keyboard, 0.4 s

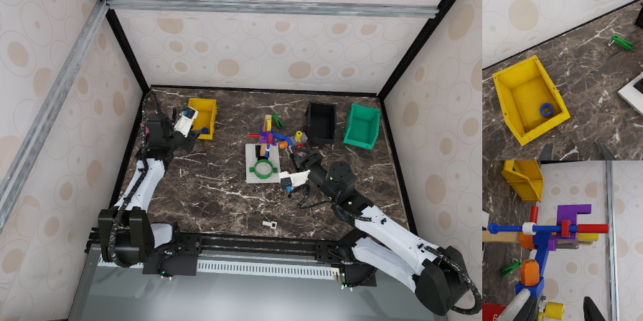R 167 738 416, -58 15 80, -5 -99 15, 36. L -167 772 530, 44 52 73, 83 7 -55, 33. Camera 978, 0 89 47, 100 0 0

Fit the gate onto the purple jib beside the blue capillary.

L> a40 f22 w15 i2 q10 l1
